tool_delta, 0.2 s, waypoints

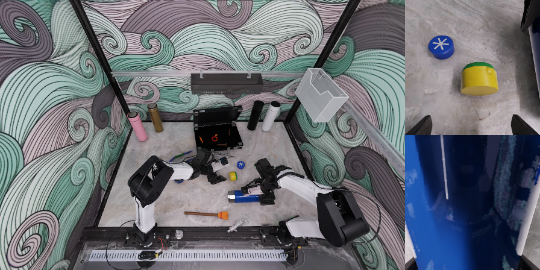R 294 843 311, -2 100 0, -3 0 100, 85. L 103 811 421, 79 60 14, 19 -1 -98, 76. Camera 876, 0 76 65, 100 1 0

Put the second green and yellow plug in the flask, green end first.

R500500500500500500501 L506503508502503500501
